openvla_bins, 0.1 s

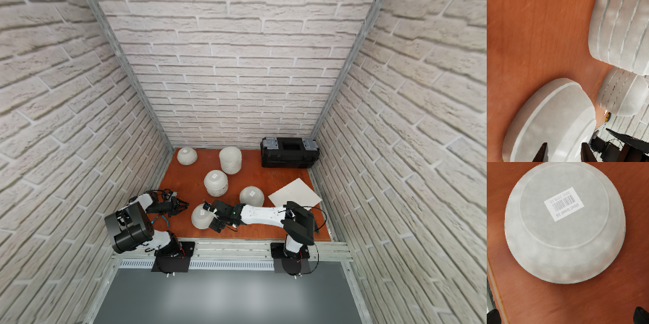R -149 308 768, -54 35 77, 38 -71 59, 93. L -338 261 817, 74 15 66, 46 -83 -32, 23. Camera 877, 1 -64 -77

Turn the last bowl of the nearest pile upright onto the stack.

128 128 128 128 128 128 255 128 128 128 128 128 128 65
